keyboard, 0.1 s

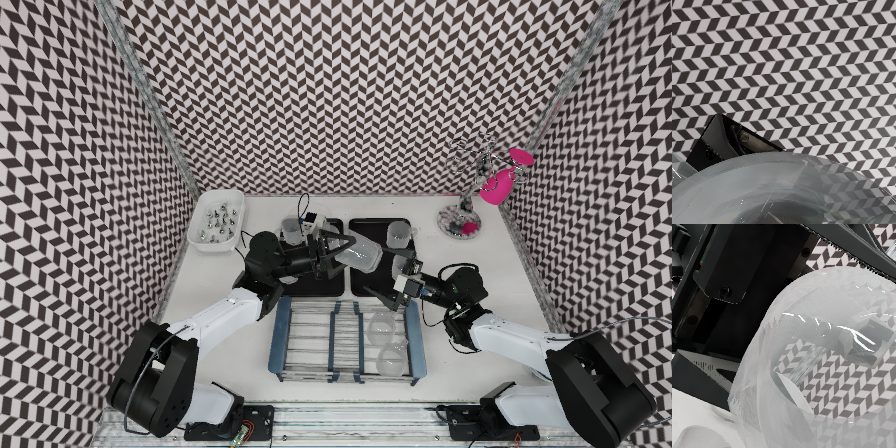R 86 621 375, -94 -14 32, 34 -60 73, 91. L 28 585 401, 98 -8 18, -6 -99 -10, 73. Camera 887, 0 78 63, 100 0 0

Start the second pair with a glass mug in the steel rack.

R> a1 f1 x1 L> x41
